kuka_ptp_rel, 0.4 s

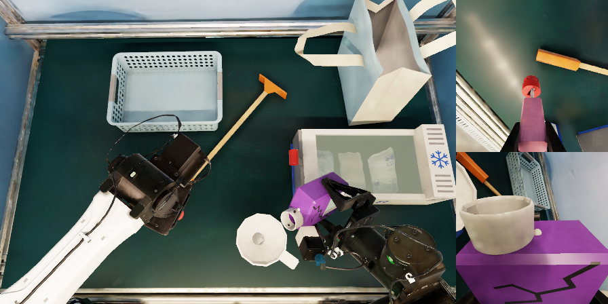R joints 23 36 34 -24 -13 -65, 240 -172 227, 74 52 -43, 59 -20 78, 80. L joints -37 97 88 -82 0 -102, 237 125 166, 0 2 -100, 90 -43 -1, 24. Camera 150 -1 853, 29 1 -96, 0 -100 -1

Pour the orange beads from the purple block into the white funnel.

R: PTP_REL {A1 0.30, A2 0.21, A3 0.18, A4 -0.15, A5 0.30, A6 -0.26}
R: GRIP(39.2)
L: PTP_REL {A1 -0.12, A2 0.18, A3 0.02, A4 0.60, A5 0.10, A6 0.11}
L: GRIP(0.0)
